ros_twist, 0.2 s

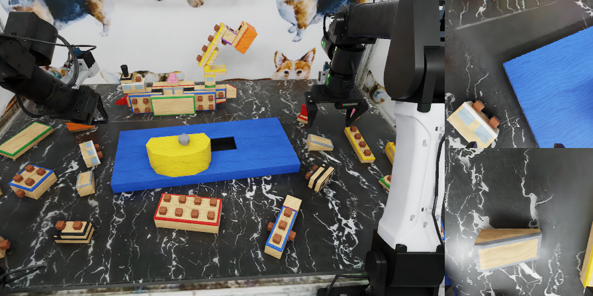R 396 -332 79, -1 0 -100, -6 -100 0, 89. L 366 218 139, 52 -25 -82, -33 -94 8, 51. Camera -158 -35 505, 74 -4 -67, -6 -100 0

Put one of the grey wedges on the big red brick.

right_twist: {linear: {x: -0.004, y: 0.021, z: -0.089}, angular: {x: 0.00, y: -0.01, z: -0.04}}
right_gripper: {position: 0.090}
left_twist: {linear: {x: 0.000, y: 0.000, z: 0.000}, angular: {x: 0.00, y: 0.00, z: 0.00}}
left_gripper: {position: 0.052}
